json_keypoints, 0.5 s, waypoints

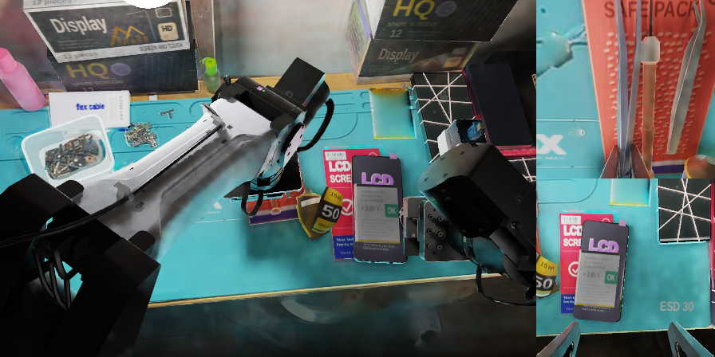R 236 -157 121, 41 -2 -91, -4 -100 1, 77. L 321 55 28, 7 -2 -100, 4 -100 2, 10. Camera 107 92 653, 34 -8 -94, -9 -99 5
{"right": {"points": [186.4, -153.6, 230.2, 237.7, -108.0, 120.4, 233.4, -205.1, 121.2]}, "left": {"points": [313.0, 57.7, 148.2, 321.8, 40.2, 28.8, 320.6, 70.4, 28.2]}}

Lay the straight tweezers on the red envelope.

{"right": {"points": [186.6, -153.4, 230.3, 237.8, -107.7, 120.5, 233.5, -205.1, 121.2]}, "left": {"points": [315.1, 55.5, 144.6, 323.6, 45.4, 24.8, 322.2, 68.6, 25.0]}}
